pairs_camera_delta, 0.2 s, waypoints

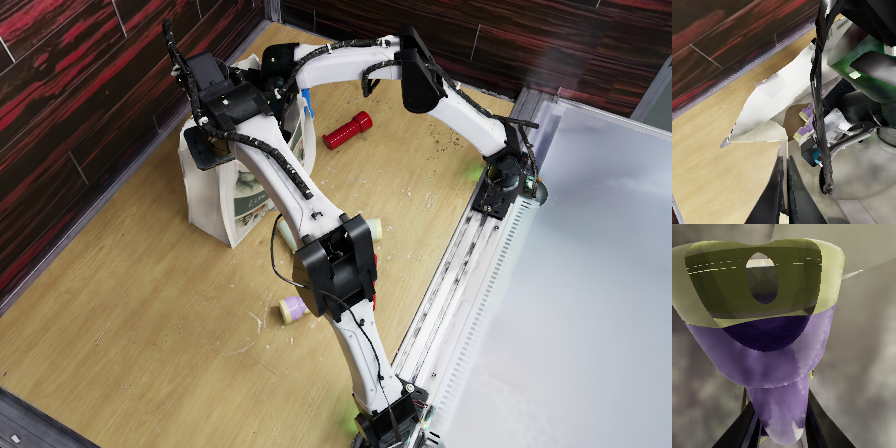R -166 -124 1130, -26 63 73, -93 -36 -2, 36. L -207 -126 939, -31 9 95, 87 -38 32, 3. Camera 969, 0 -54 -84

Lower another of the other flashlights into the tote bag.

R: position x=-2 y=+4 z=+0 rotation rx=-1.0 ry=-0.1 rz=+0.0 grip=+18 | L: position x=+5 y=+7 z=+5 rotation rx=-1.5 ry=+1.4 rz=-0.9 grip=-3
